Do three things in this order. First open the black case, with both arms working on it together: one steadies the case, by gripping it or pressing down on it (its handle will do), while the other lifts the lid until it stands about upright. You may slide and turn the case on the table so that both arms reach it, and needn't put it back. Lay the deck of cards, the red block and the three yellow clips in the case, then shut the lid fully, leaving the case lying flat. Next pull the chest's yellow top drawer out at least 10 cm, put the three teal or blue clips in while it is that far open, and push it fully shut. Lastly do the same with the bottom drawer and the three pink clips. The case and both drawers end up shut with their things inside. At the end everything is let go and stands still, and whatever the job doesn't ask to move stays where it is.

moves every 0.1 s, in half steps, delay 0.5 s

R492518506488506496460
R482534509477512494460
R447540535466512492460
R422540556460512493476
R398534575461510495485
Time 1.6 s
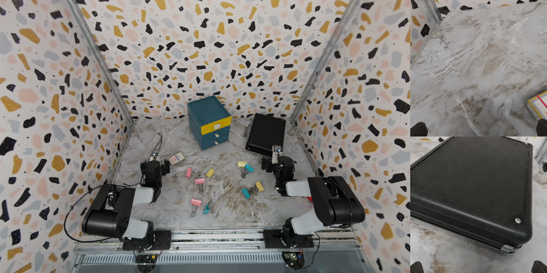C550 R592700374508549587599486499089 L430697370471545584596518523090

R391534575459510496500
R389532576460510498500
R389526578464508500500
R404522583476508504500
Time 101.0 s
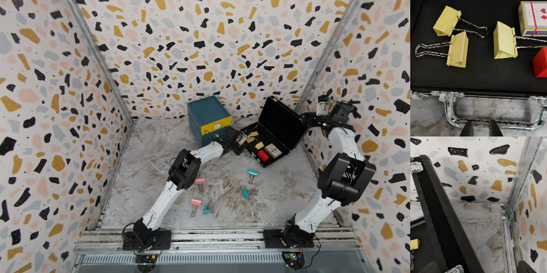C550 R632655410492555583600502508065 L558706400558569544559502419012

R500496500
R500496500
R500496500
R500496500
R500496500
R500496500
R500496500
R500496500
R500496500
R500496500
R500496500
R500496500500500500525 L507514507502502499500
R500496500500500500525 L517530515
R500496500500500500513 L522542519
L521554517500504500500
R502486503504500499500 L512554507
R506476508509500496500 L507544503500504500500
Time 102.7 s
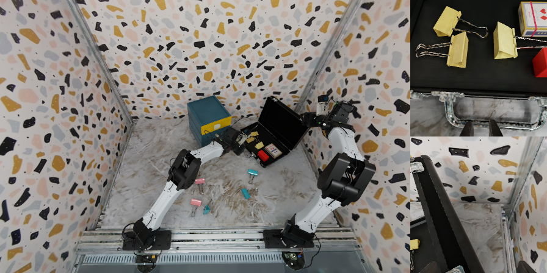C550 R632655410492555583600502509070 L558706400558568544559502419012

R505488511513502494500 L499542496499502503500
R504504514519502492500 L496544493498502504500
R499552506511502495500 L488564489495502511500
R491598494500504500500 L480588484489502517500
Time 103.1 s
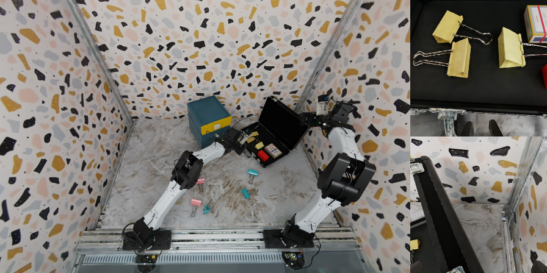C550 R632655410492554583600502509089 L561710404559567545559503419012

R477594479491504504500 L471594481489502517500
R466570470484506506500 L464590478489502517500
R458528470489506505500 L463586474488502518500
R456498467491508504500 L462590468483502521500
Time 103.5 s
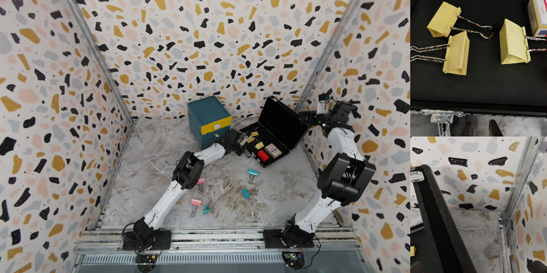C550 R632654412493550586600499509089 L562713404559567545559503419012

R447492460489508505500 L461590463479502523500
R436494458487506506500 L460590464479500523500
R421496449486506507500 L461590463479500523500
R409500443484506508500 L460590464478500524500
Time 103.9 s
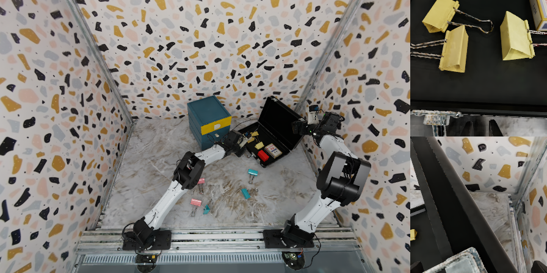C550 R628669409492556582600501509089 L562715404560566546558504419011

R401506441485504510500 L460590464478500524500
R401512441485504510500 L460590464478500524500
R405526443483504511500 L460590464478500524500
R408540444482506512500 L462586465479500523500
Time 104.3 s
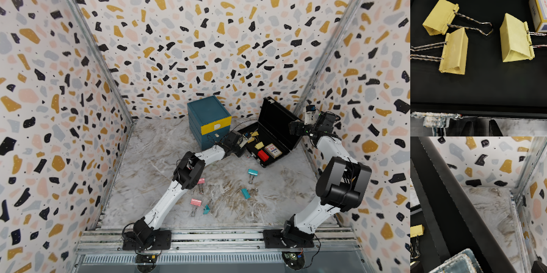C550 R622667404496559581600501504089 L562715404560565546558505418011

R411556446482508512500 L462586465478500522500
R416566445482508512500 L462586465477500523500
R427582448480510513500 L462586465477500523500
R434590450480510513500 L464586464477500523500
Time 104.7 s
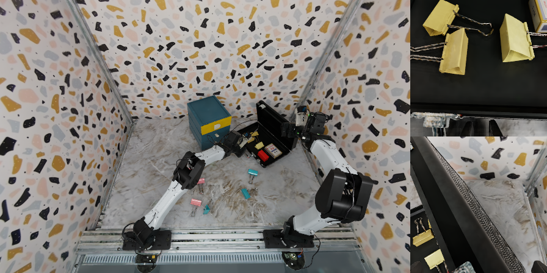C550 R607663397496562578600502503089 L562715405561565547558505418011

R441598458480512513500 L464586464477500523500
R445602460480512513500 L462586465477500523500
R454606463481510510500 L462586465477500523500
R463608467482510509500 L464586464477500523500
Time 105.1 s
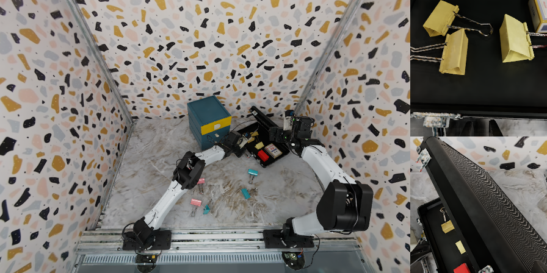C550 R591666390493565576600505505089 L562715405561564547557505418011

R477600472483510507500 L464586464477500523500
R487590477484508506500 L464586464477500523500
R496574483488508503500 L462586465477500523500
R499566488489508502500 L464586464477500523500
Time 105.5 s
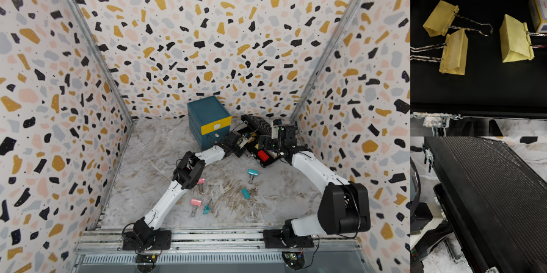C550 R579677384489570570599511504089 L562715405561564547557505418011

R499564488491508501500 L464586464477502523500
R498568487491508501500 L464586464477502523500
R500574478487506499500 L464586464477500523500
R504578473484506498500 L464586464478500524500
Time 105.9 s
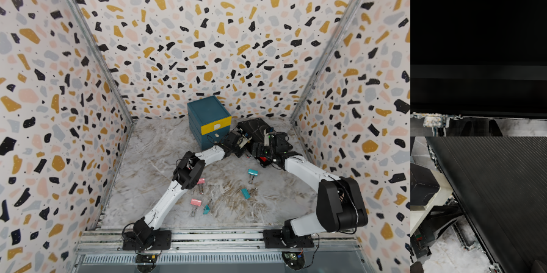C550 R573688380487574566599515503089 L562715405561564547557505418011

R508564476486506497500 L464586464478500524500
R510550479489506498500 L464586464477500523500
R511536483492506498500 L464586464477502523500
R510530486493506497500 L464586464477502523500
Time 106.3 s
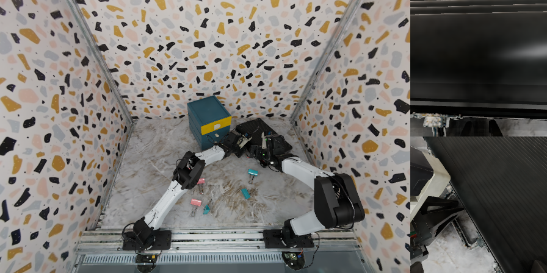C550 R571694380486575565599517502089 L562715405561564547557505418011

R510532486493506497500 L466586463477502523500
R510532486493506497500 L464586464478500524500
R508528487493506497500 L464586464478500524500
R508522490493504497500 L464586464478500524500
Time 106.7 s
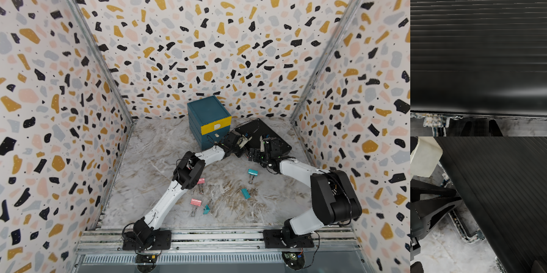C550 R571699378486577562599517501089 L562715405561564547557505418011

R507522488492502498500 L464586464477502523500
R506522487492502498500 L464586464477500523500
R504522485490500499500 L464586464477502523500
R503520486490500499500 L464586464475500524500
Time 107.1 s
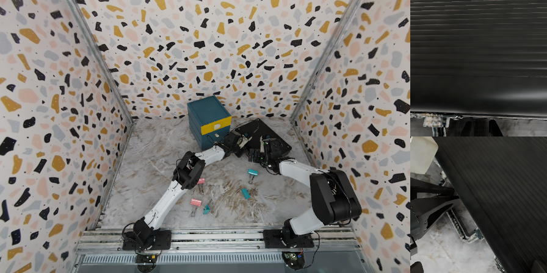C550 R571700378487577563599517500089 L562715405561564547557505418011

R504520485490500499473 L474560472482500517500
R502520484490500499473 L482536481489500512500
R497518485491498501485 L485494484491500508500
R494516484491496504500 L485454488492500506500
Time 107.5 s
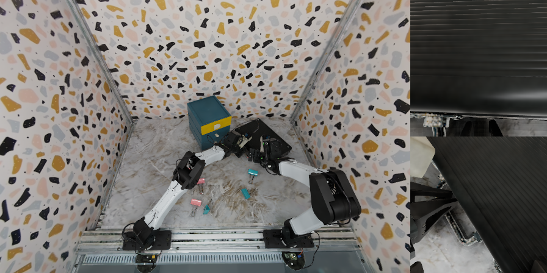C550 R571700378488576564599516499089 L562715405561564547557505418011

R496514486492496503500 L475398483493500507500
R494514487492496503500 L469344482494498506500
R491514487492496503500 L457292490507492496500
R492514488492496503500 L450244504521484484500
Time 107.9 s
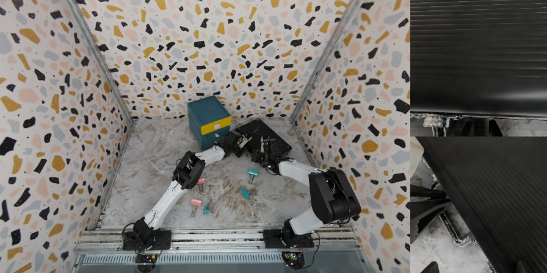C550 R573700378491576564599514497063 L562715405561564547557505418011

R494518484489496502500 L433266504526476478500
R497522478487498502500 L413318500522470478500
R497500478487498502500 L393392487510466486500
R497480478486498500500 L385434482505462489500
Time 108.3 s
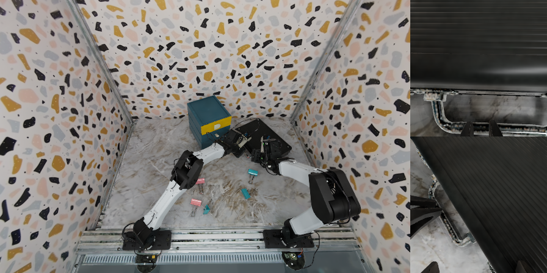C550 R573700378491577564599514497063 L558712400555573541557503418011

R472432497499490498500 L369446469500458493500
R447384521516484499500 L358436460502456492500
R394360551537472497500 L349422454503454491500
R357334581558462500500 L345422451503452491500
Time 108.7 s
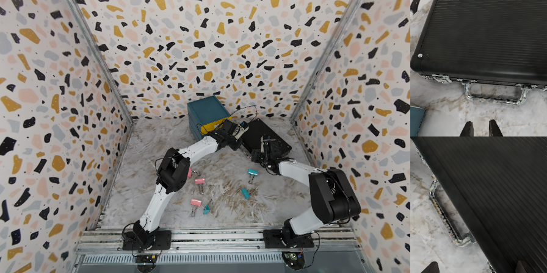C550 R573700378491577564599514497063 L547687395554569548564504423011

R336336589562456500500 L341436445500452493500
R333350589561456498500 L338454437495452496500
R343364585558458497500 L337468431492452498500
R350364578558460497500 L336472426490452499500
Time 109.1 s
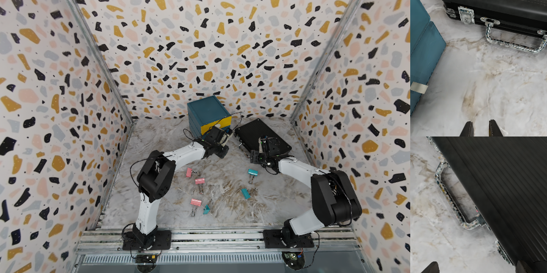C550 R568699375488582556599514501063 L524692384539578549576502435011

R383370570553470501500 L338474425488454501500
R409376562548478504500 L340476421488454501500
R448392551542488506500 L344478421488456501500
R470402542536496507500 L347482417488458501500
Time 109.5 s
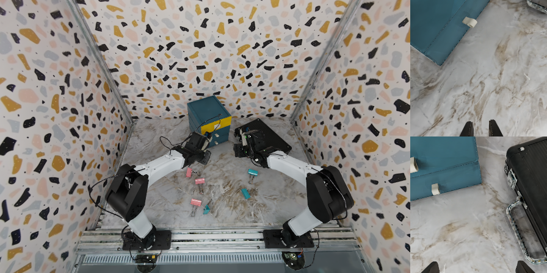C550 R542687381473574562595512528063 L497689372526582551589500454011

R482408538532500508500 L351484416488460501500
R484408537533500510500 L357484418487462499500
R484408537531500511500 L362484421490466499500
R484410537531500511500 L365482426492468498500
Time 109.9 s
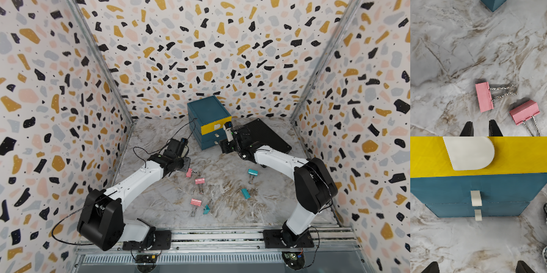C550 R526682386464569563589505545063 L470688358513587548597499476011

R484416534528500510500 L370480435497472502500
R490434525524502508500 L374478444499476506500
R497458514515502504500 L401476463503484508500
R502476506509502503500 L419470479507490510500
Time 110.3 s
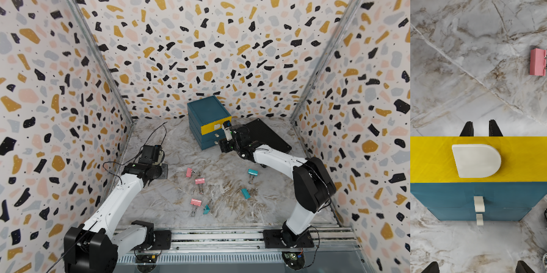C550 R525681387464568564588504547063 L443687345500591542600499502011

R501482502 L457466500511500509500
R502486499 L478464514513504508500
R503490498 L489464519514506507500
R501494497 L492464520516504506500
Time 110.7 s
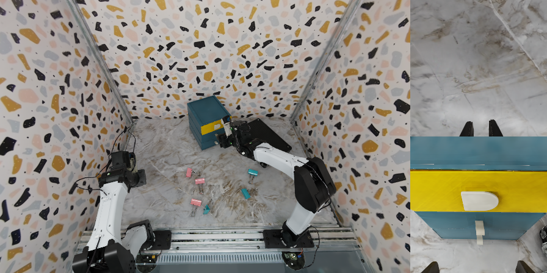C550 R523673391461560570588502548063 L419687333490594534596500527011

L492464520516504506500
R501506497 L491464518516502506500
R501506497 L492468517514502507500
R501506497 L493476514511500505500
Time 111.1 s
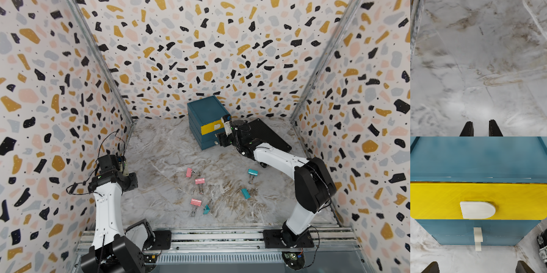C550 R522671392461557572588501547063 L412688329488594531595503530011

R501506497 L495486511507500503500
R501506497 L497494507
R501506497 L498500504
R501506497
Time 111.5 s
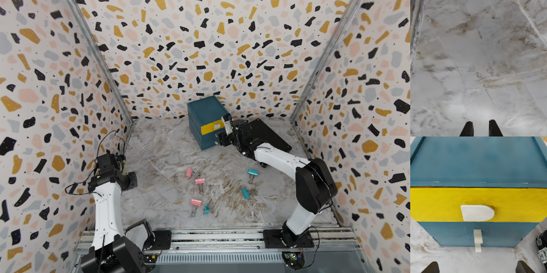C550 R523670392461557573588501547063 L412686330487593533596503529011

R502506499
R502506499
R502506499
R502506499
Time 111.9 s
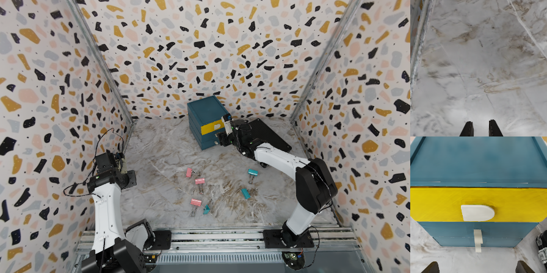C550 R522670392461557573588501547063 L412683332486592537596503529011

R502506499
R502506499
R502506499
R502506499
R502504499
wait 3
R488510525
R477518549
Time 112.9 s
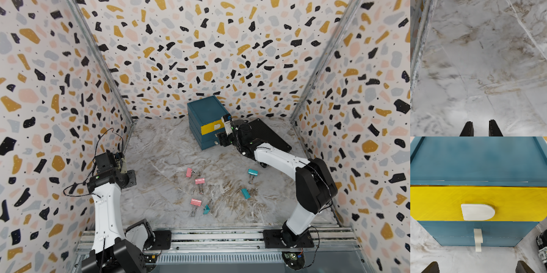C550 R522670392461557572588501547063 L411683332486592538596503529011

R465524571497500499500
R457528584
R467518570
R479506555
R489502534
R494502523
R496508515
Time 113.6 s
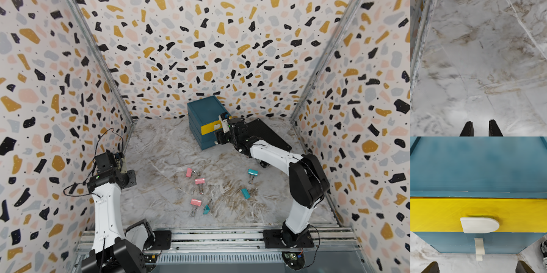C550 R519672398461558572588501547063 L411683332486592537596503529011

R497512514
R497512514
R497512514
R498510511
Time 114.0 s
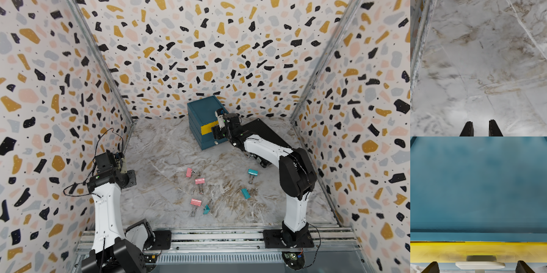C550 R516673405461557572589501546063 L411683332486592537596503529011

R497506507
R498498504
R497494502
R498494501
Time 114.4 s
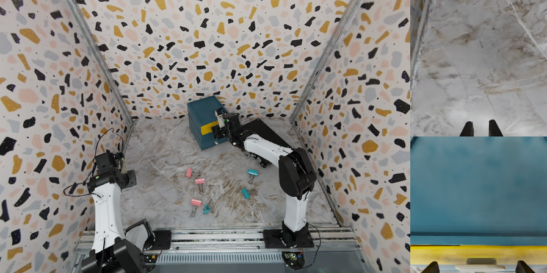C550 R515673405461558572588501547063 L411683332486592537596503529011

R498494501
R498496501
hold
hold
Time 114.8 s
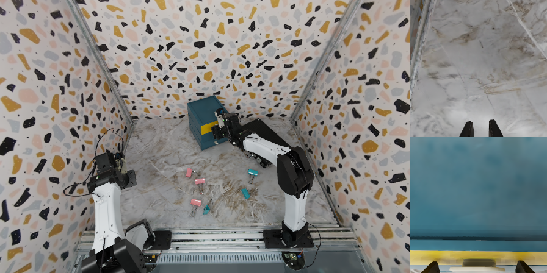C550 R515675406462559571588501547063 L411683332486592537596503529011

hold
R498498501503502501460
R498498501503502501460
R498498501503500501475
R497498499503500501483
R497498499503500501483
R498498501503500501483
R498490504504500502490
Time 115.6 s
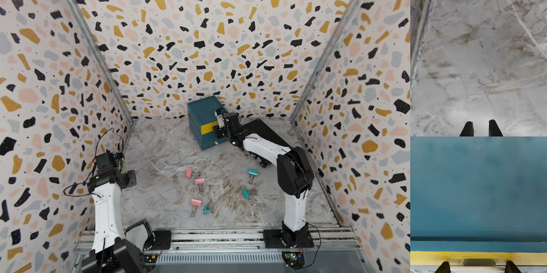C550 R515674406462559571588501547041 L411683332486592537596503529011

R497484507505500504490
R503472493509500506490
R510460479513500508490
R526460445513500508490
R542460412509502506490
R557466390505502504490
R562472384
R564480379503504501490
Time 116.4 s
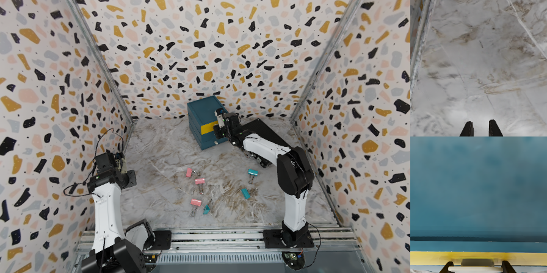C550 R515674406461558572588501547038 L411683332486592537596503529011

R562488377500504500490
R554498393
R547508409497502499490
R530506444
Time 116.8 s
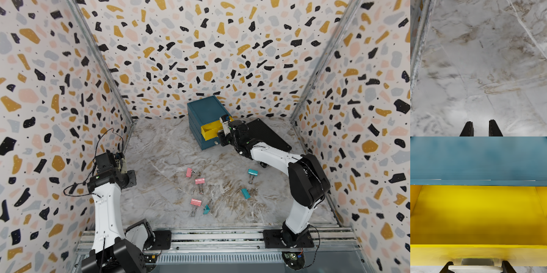C550 R522674394460556572588501547038 L411683332486592537596503529011

R518506469
R511504483
R509504484
R509504484
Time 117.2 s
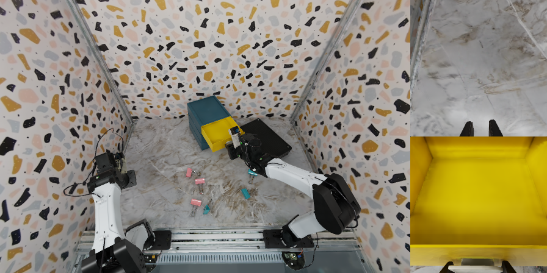C550 R531674375460556572588501547038 L411683332486592537596503529011

R509504484
R508504487
R506504491
R506504494
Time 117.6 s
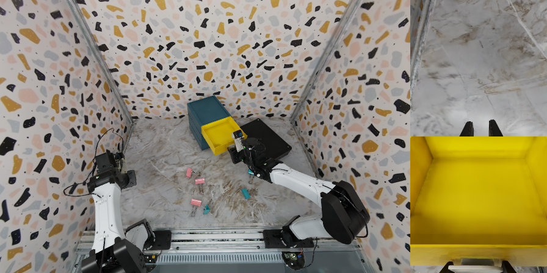C550 R533674372460556572588501547038 L411683332486592537596503529011

R505504497
R503504498
R502504499
R502504499
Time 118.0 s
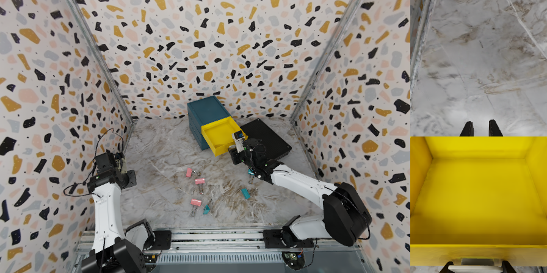C550 R533674371460556572588501547038 L411683332486592537596503529011

R503504501
R503504501
R503504501
R503504501
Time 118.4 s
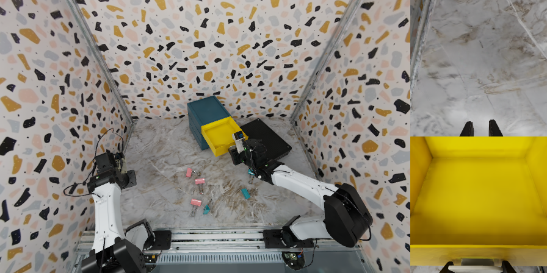C550 R534674370460557572588501547038 L411683332486592537596503529011

R503504501
R503504501
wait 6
R500502500499502498526
R503502501499502498526
R521516474493506493520
R538526449489508488500
R529544406473514482500
R510552378460518479500
R477554367450520483500
R465552365445524486500
